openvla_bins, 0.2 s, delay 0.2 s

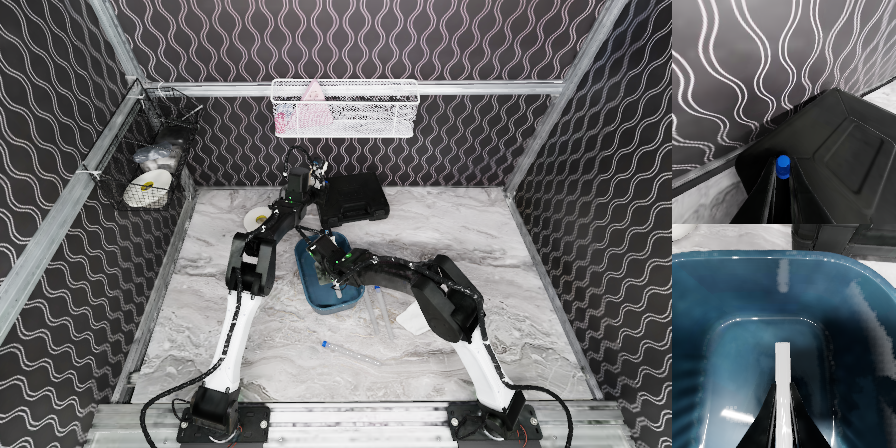R -15 131 1002, -15 7 99, 96 -22 16, 13. L -38 -132 1137, 45 -38 81, 88 37 -31, 14. Camera 886, 0 -62 -78

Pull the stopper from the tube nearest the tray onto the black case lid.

128 128 127 127 127 129 69 128 128 128 128 127 128 96
